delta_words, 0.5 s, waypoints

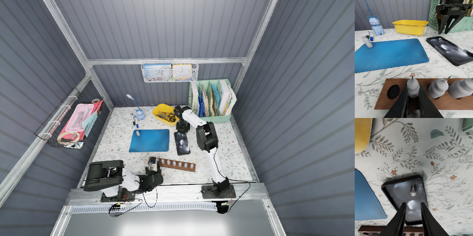R 34 838 538, 1 100 -1, 100 -1 -8, 27. L -150 857 315, 14 35 93, 99 2 -15, 20. Camera 892, -1 77 63, 100 1 0

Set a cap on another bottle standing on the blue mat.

R left 2 down 16 away 4 tipaway 0 open 1 L left 5 up 2 near 11 cw 3 open 14
